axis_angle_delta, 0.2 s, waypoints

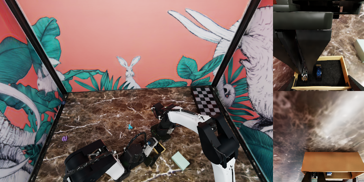R 304 -68 31, -20 31 -93, -84 -55 0, 8. L 271 -61 24, 52 -75 -41, -82 -57 0, 75. Camera -43 24 804, 70 0 -72, -4 -100 -3

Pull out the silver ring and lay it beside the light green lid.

right position: 0.0 -1.0 2.0; rotation: -0.56 0.77 0.32 0.1; gripper: 0.2
left position: 0.0 0.1 0.0; rotation: -0.15 -0.29 0.94 0.7; gripper: 7.4
